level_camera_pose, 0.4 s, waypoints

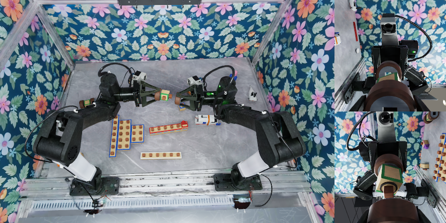R 55 623 434, -100 2 -3, 2 100 -3, 52. L -39 619 455, 100 1 5, 1 -100 0, 52. Camera 877, 1 86 51, 100 -1 0
R514656358400502497502600497052 L490655364600501505501400500052

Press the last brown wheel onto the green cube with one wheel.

R512655358400501495501600501010 L490655364600501505501400500011
